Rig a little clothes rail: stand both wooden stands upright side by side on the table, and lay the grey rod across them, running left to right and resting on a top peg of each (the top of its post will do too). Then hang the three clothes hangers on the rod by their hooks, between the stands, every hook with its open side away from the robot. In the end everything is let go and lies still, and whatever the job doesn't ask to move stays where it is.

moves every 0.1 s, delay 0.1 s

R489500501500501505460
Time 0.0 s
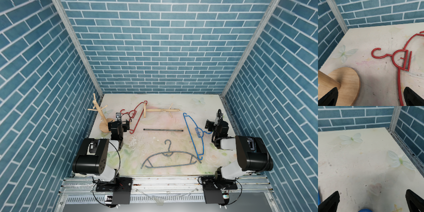C551 R608703380520540590598495480092 L432702377476537590597515520093

R479499502501501510460
R466498503501503516477
R462496504502505520500
R471493504502507518500
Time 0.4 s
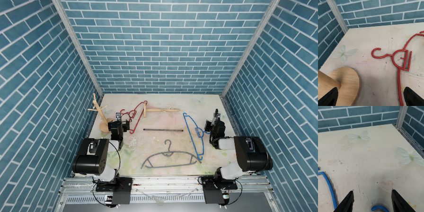C551 R600704380514542590598504482051 L432702377476537590597515520093

R472493503502508519500
R470493503501509521500
R473494502501508519500
R470493503501508520500
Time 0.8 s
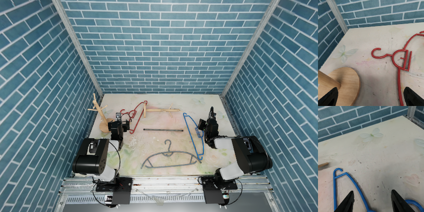C551 R587704381508544590596522481051 L432703377476537590597515520093

R470494502501509521500
R473494502501509519500
R469495503500508520500
R469497503499509521500
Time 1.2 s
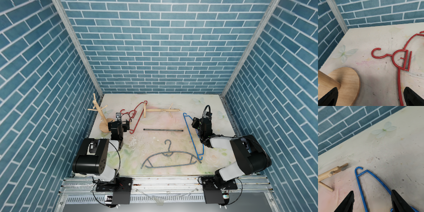C551 R575701382502543590589540478051 L432703377476537590597515520093

R472499503499508518500
R470501502498508519500
R469502502498509519500
R472501502498508517500
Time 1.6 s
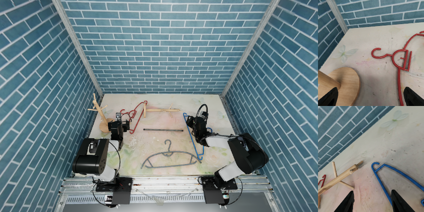C551 R563700382497543590578557476051 L432703377476537590597515520093

R470500503498508518500
R470500503498509519500
R473501503498509517500
R469502502498508518500
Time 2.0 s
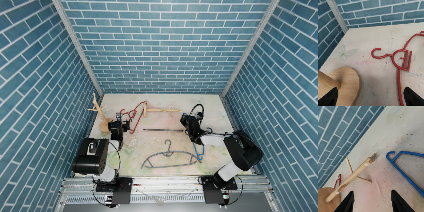C551 R551698383491543590565571473051 L432703377476537590597515520093

R469502503498509519500
R472502503498508517500
R470502504498508518500 L497503490502502499460
R468502504498508519500 L493506480504503497460
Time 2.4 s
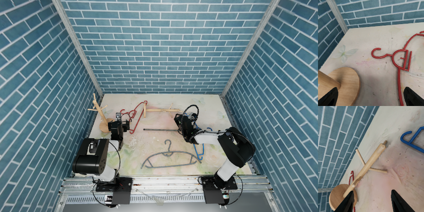C551 R539698383486542590550581470051 L432703376476537590597515519084

R471503504499508516500 L493505478505504497475
R469505505499508517500 L485491479510506496500
R469505507499508518500 L480478482516509496500
R471503509499508517500 L480475484517510497500
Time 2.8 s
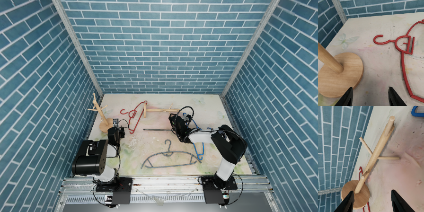C551 R526699384482541590532589466051 L425709366479539590598509519050

R469504510500508519500 L480472492517513498500
R467505512500508520500 L480467500518516499500
R470507512500507518500 L479468502516515500500
R474510514500506515500 L484473505514516500500
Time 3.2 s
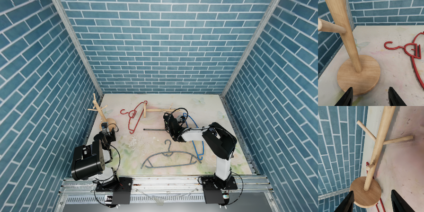C551 R516700387479538590516592464051 L415705361483530594599503517050

R480508515500506513500 L489473509513516501500
R483508516500506511500 L490475510512514502500
R486507513500505509500 L492478508510512502500
R490506509500504506500 L495482506509510503500
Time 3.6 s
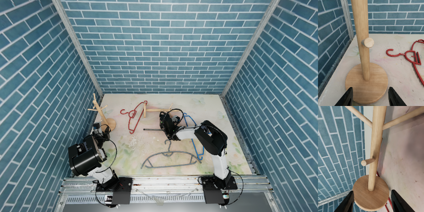C551 R508703391477536590502593463051 L408701362493522597600498508050

R493506508500503504500 L496485507507508503500
R495507508500503502500 L496487507506506503500
R496507509500503501500 L495487508506505503500
R497508509 L494488507506504503500
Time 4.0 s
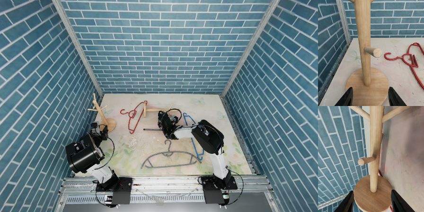C551 R506703393476535591497593463051 L407699364499518598600498502050

R498508510500502501500 L493489507505503502500
R498509510 L493489507505503502500
R499508507 L494489506504502502500
R499507504 L496491504504502502500
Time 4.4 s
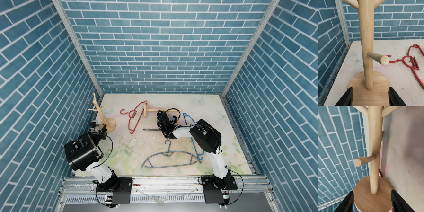C551 R504705395476535591496593463051 L405698365500516599600499500050

R501505503 L498493502503502502500
R501504503 L498493502503501502500
R501504503 L498493502503501502500
R501504503 L498493502503501502500
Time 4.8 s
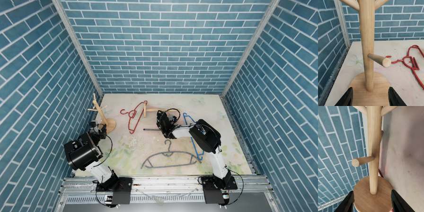C551 R503705395476535591496593463051 L405698366501515599600499499050

R501505503 L498494502
R501504502 L498496501
R502502502 L499498501
R501500501
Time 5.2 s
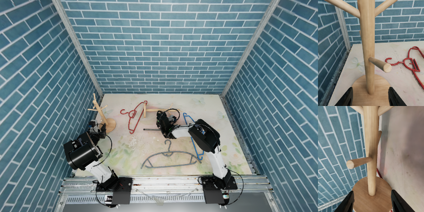C551 R503706396477535591496593463051 L404696366502513599600501498050

R501498501
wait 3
R500503509 L499502510500501499500
R499508518501502499500 L499503520500503500500
R499511523 L499503526500504500500
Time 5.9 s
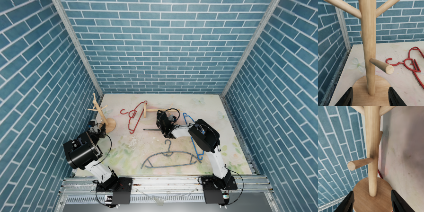C551 R503706397477534591495593464051 L403696367502513599600500498050

R499514521 L501502526500504500500
R499512517 L503503521
R496509516 L503505518
R495508514 L503506515
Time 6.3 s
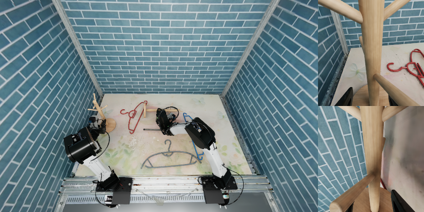C551 R503709406480533592492593465051 L403696376507511599600501493050

R494510512499497497500 L502506514
R495512511498497497500 L501506513
R495514510497497496500 L501507513
R496513506497497496500 L501506509
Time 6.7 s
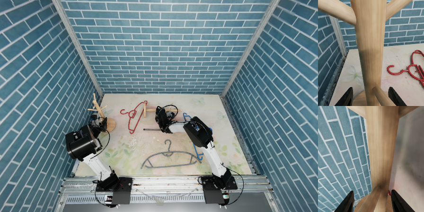C551 R502710411480531593491594466051 L403697380507511599600502493050

R497511501497496496500 L501505506
R497510497497496496500 L501505502
R497509497498496496500 L501506501
R498509497498497496500 L502506501
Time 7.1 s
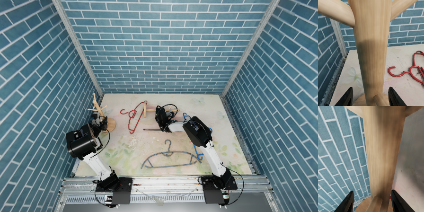C551 R501710412480532593491594466051 L403696381507511599600502493050

R498508497498497497500 L502506501
R498508497498497497460 L501505501498499499460
R499506497498498498460 L501504500498499499460
R500505498499499498468 L500503500499500500468
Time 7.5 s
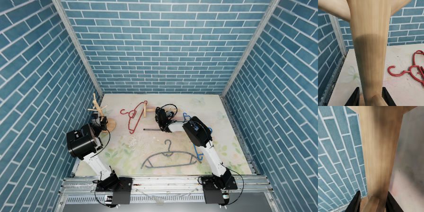C551 R501712412479533592494593465026 L404697382506512599600501494026

R500500499500500500480 L500502500499500500480
R500500499500500500480 L500503500499500500480
R500500499500500500480 L500503500499500500480
L500502500
L500502500
R500494498 L500496499
R500487497 L500490498
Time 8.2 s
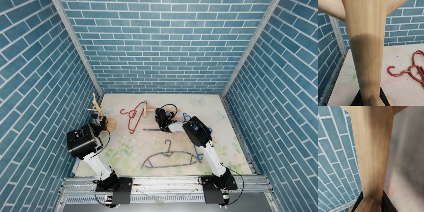C551 R501712411479534592495593464020 L404697382506512599600501493021

R500477497 L500480497
R501468498 L501471497
R501464498 L500468498
R500460499 L500465500505501503490
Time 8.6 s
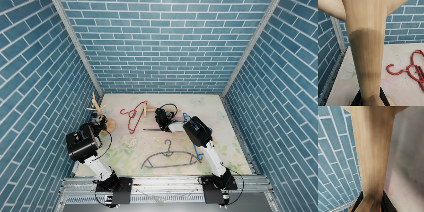C551 R501712411479536591497593462020 L404696381506517598600497495021

R499462501503500503490 L498467502507501505490
R498462503505501504490 L498468503509501506490
R497463503505501505490 L498467503510501506490
R497463503506501505490 L498467503510501507490
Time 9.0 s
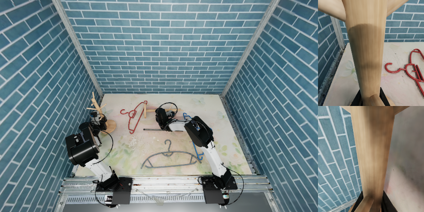C551 R502711410480539590500592460020 L404696380506521598600494495021

R498463504506501505490 L498467503510501507490
R498463504506501505490 L498467503510501507490
R497464504506501506490 L497470503510501506490
R497467505506501506490 L498476503508501505490
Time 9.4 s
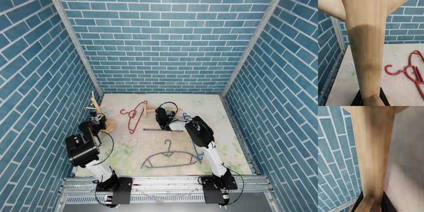C551 R502708410480539590500592460020 L404692381506518598600497495021

R497476505505501505490 L500485502506501504490
R498486504504501504490 L501491501504501502490
R498494503502501503490 L501495500
R499496503502501503490 L501498500
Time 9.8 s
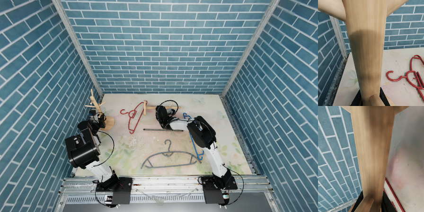C551 R502703410479536591497593463020 L404688381506513599600500494021

R499497503
R499498502
L500503499
R500502501 L500503499
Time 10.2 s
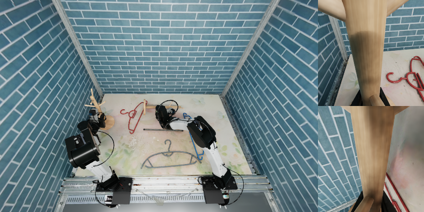C551 R501701411478534592495593465020 L404687382506512599600501493021

R501504500 L500503499
R501505500 L500503499
R501505500 L500503500
R501505499 L500503500
R500505499 L500503500
R500505499 L500503499
R501505500 L500503499
R501505500 L500503499
R500505499 L500503499
R509500501501498495490 L513500504
R519495502503497490490 L527497508499501499490
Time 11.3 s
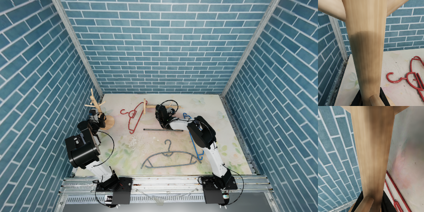C551 R501701411479533592494593465020 L404687382506512599600501494021

R527491503505495486490 L538494511499502499490
R533484504506493484490 L542490511
R532471505508492484490 L538490511500500499490
R518465503508492490490 L521495506499497499490
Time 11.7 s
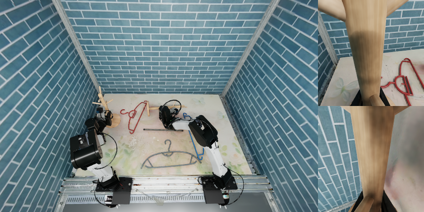C551 R510705412482536592508593465020 L417685385512511599599501488021

R514463502509491490490 L520498507498497498490
R516468500509490489490 L524498508498497498490
R522474499508489485490 L533496510498497499490
R517479499507491488490 L527494508
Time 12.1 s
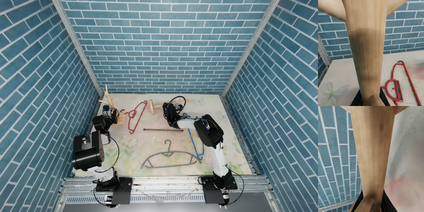C551 R518698414480531593521594473020 L430684389514512598599500486021

R520477501508492488490 L524493508500497500490
R519474500509491488490 L524491510500497500490
R522473499509490486490 L529490513501497500490
R517473500508491489490 L524488512
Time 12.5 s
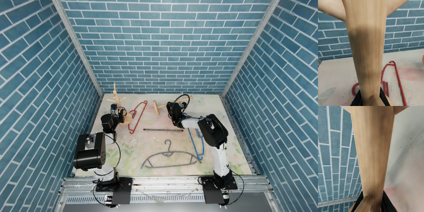C551 R525696415480530593532592478020 L439684390515514598599499485021

R518472501509491488490 L523487514502497499490
R518474499509490487490 L525489515501496499490
R521475498509489485490 L532490517501497499490
R516478498507491488490 L526494513
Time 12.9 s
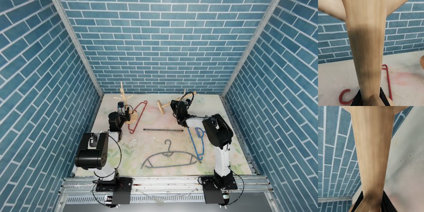C551 R533692417479527594544588485020 L450681393517513598598499483021

R516476499508491488490 L523499514499497500490
R516476498509490487490 L525502515498496500490
R520476497510489485490 L532500518499496500490
R516478497508491488490 L527499514
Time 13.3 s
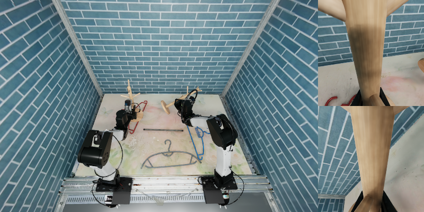C551 R540690418478525594555583491020 L461680396519513597598499481021

R517477497509490488490 L526499513
R517476497509489487490 L526499514499496500490
R519476496510488485490 L532498517499496500490
R515479496509490488490 L527499513
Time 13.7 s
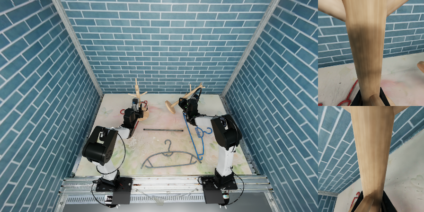C551 R548687419476523594565576498020 L472680399520513597598499480021

R515479496509490488490 L527500513500498500490
R514480495509489487490 L528502514499497500490
R518480495510488485490 L535501516
R514480495509490488490 L528500512
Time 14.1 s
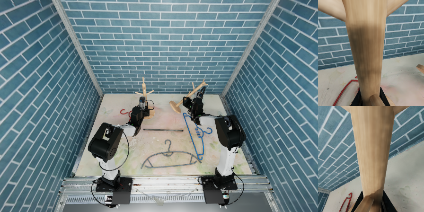C551 R556685420474522594574568505020 L483680402521513597598499479021

R515481495510490487490 L529501511500498500490
R514481494510489486490 L528502513
R518482493510488484490 L535503516499497500490
R514482494509490488490 L529503512
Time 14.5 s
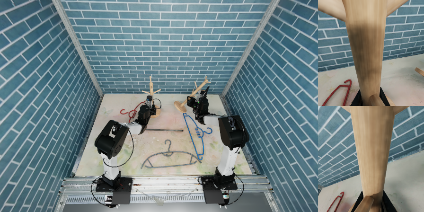C551 R565684421472520594582556513020 L495680406522512597597499478021

R515483494510490487490 L530503510
R513484493510489486490 L530505512499498501490
R516486492510488484490 L536505515
R512487493509490487490 L530506511
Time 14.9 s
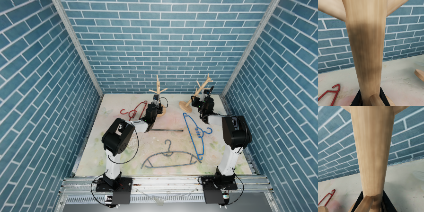C551 R571683422470518594586547519020 L505679408524512596597498476021

R514488493509490487490 L530508509
R513490492509489486490 L531508511499498501490
R516492492510487484490 L537509514
R512494493508490487490 L529509510
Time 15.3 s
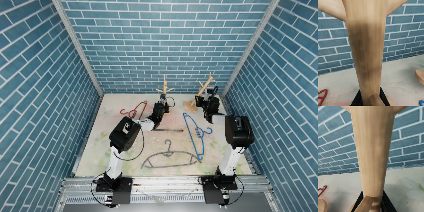C551 R579682422468516593590535525020 L516680411525512596597499475021

R515498493508489485490 L529515508
R516503493509488483490 L528520509499498501490
R515506494508487483490 L526520511
R521517495508488482490 L519527507
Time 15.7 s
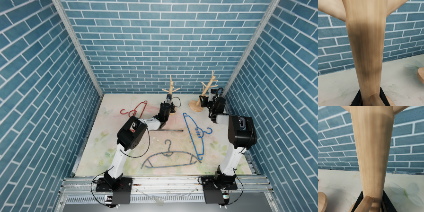C551 R587680422465514593592521532020 L527684413526512596597499474021

R519525496507488482490 L510528504
R511523497506488486490 L503521504
R502522497505490490490 L501514505502497499490
R495517498506491493490 L501507504503497497490
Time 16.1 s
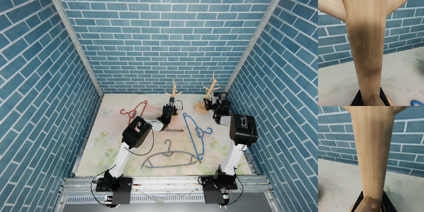C551 R597689422462516591593506537020 L530695414526516595596501474021

R492514498506492495490 L501504504503497497490
R493515497504493497490 L501506503503498497490
R493515496502494498490 L501509503502498498490
R494513496502494498490 L501510503502498499490
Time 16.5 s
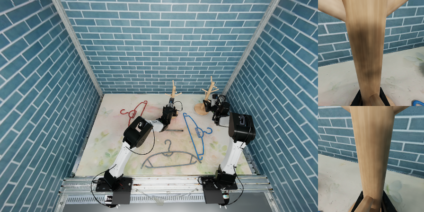C551 R596692422460514591592502540020 L530696414526515596597500474021

R494512495501495498490 L501509502
R494513495500495499490 L501506502
R494514495500495499490 L501506502
R495516495500495499490 L501506502
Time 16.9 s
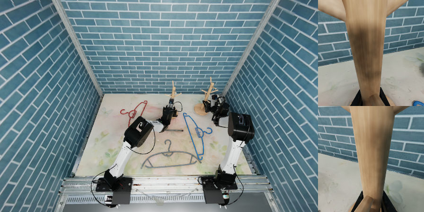C551 R596694423460512591592500540020 L530697414526514596597499474021

R494518494499495499490 L500506502
R494515494499495499490 L501506502
R494511494499496499490 L501506501
R494508494499496499490 L501506501
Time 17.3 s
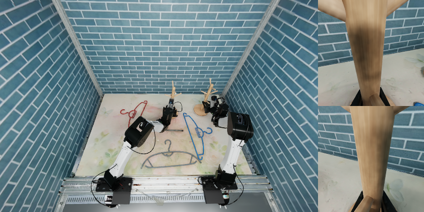C551 R596696423460512591591500541020 L530697415525512596597499475021

R495509494499496499490 L500506500
R495509494499496500490 L500506500
R494509494499496500490 L500506499
R495509494499496500490 L500506499
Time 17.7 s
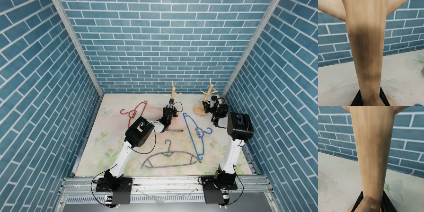C551 R596696423459512591591499541020 L530697415524511596597499476021

R496509495498497500490 L500506499
R498506497 L500505499
R499505498 L500505500
R500505498 L500505499
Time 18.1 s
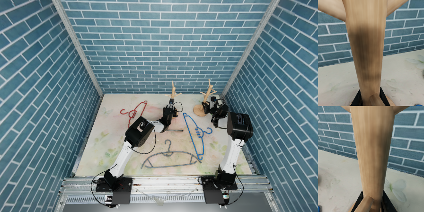C551 R594697422457512589590499544020 L530697415524511596597499476021

R501505499 L500505499
R501504499 L500505500
R501504500 L500505500
R501504500 L500505500
R501504500 L500505500
R501504500 L499505500
R501504500 L500505499
R501504500 L500505499
R501504500 L500505499
R501504500 L499505499
R501504500 L499504499
R501504500 L500504499
R500504500 L500505499
R501504500 L499504500
R500504499499500500530 L500503500500500500530
R500504499500500500530 L500503500500500500530
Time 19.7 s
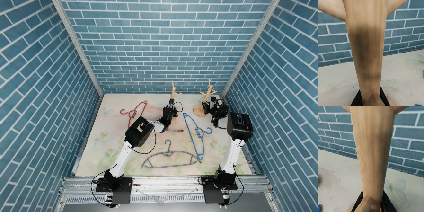C551 R594697421456512589590499544022 L530697415524511596597499476023

R500504499500500500525 L500502500500500500525
L501492500
R500496494 L499483495504500497500
R503494489503499499500 L498481490505500497500
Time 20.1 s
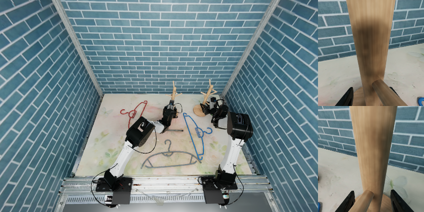C551 R595700421456514589590501544049 L530702415523516596597500476049

R506491484503499499500 L496480485504500497500
R508484484505499499500 L497473483505500496500
R508476480507499498500 L497463483507500495500
R508468478509498498500 L497456484509499493500
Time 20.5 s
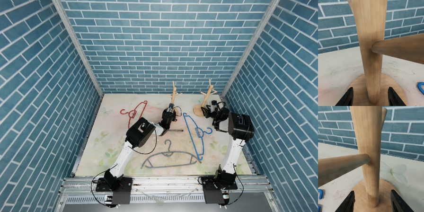C551 R598706416457519588590505543049 L529708409524521595597503475049

R505464470509497496500 L496456485509499493500
R502465464508495494500 L495459487508498493500
R497469470508495494500 L495462491508498494500
R484475474505492491493 L494462491508498494477
